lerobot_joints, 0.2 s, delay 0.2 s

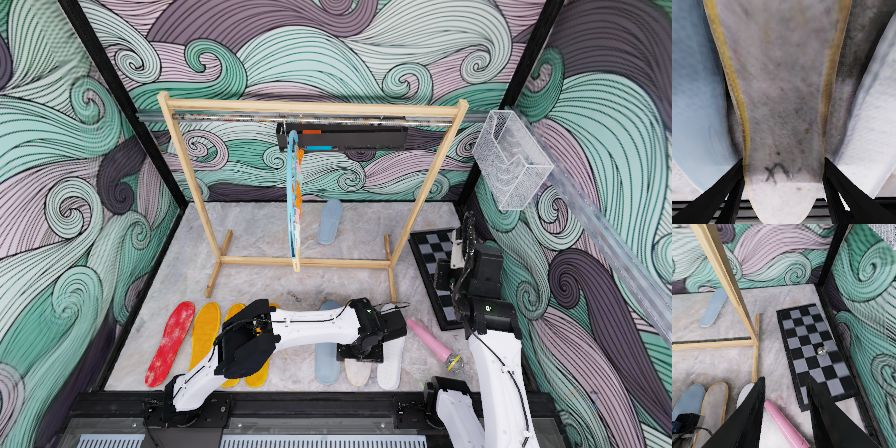R joints -9 48 50 -38 -3 -2, 281 -339 254, 81 -7 -58, -9 -100 -1, 39. L joints -74 133 105 -62 -3 -71, 136 -120 21, 6 0 -100, -4 -100 -1, 73. Camera -126 -64 877, 65 1 -76, 1 -100 -1
{"right_j1.pos": -9.5, "right_j2.pos": 48.2, "right_j3.pos": 50.4, "right_j4.pos": -38.2, "right_j5.pos": -3.2, "right_j6.pos": -2.5, "right_grip.pos": 42, "left_j1.pos": -73.5, "left_j2.pos": 132.8, "left_j3.pos": 105.5, "left_j4.pos": -61.7, "left_j5.pos": -3.0, "left_j6.pos": -70.9, "left_grip.pos": 80}

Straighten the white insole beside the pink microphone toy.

{"right_j1.pos": -9.5, "right_j2.pos": 48.2, "right_j3.pos": 50.4, "right_j4.pos": -38.2, "right_j5.pos": -3.2, "right_j6.pos": -2.5, "right_grip.pos": 43, "left_j1.pos": -73.5, "left_j2.pos": 128.6, "left_j3.pos": 104.8, "left_j4.pos": -61.7, "left_j5.pos": -3.5, "left_j6.pos": -71.0, "left_grip.pos": 93}
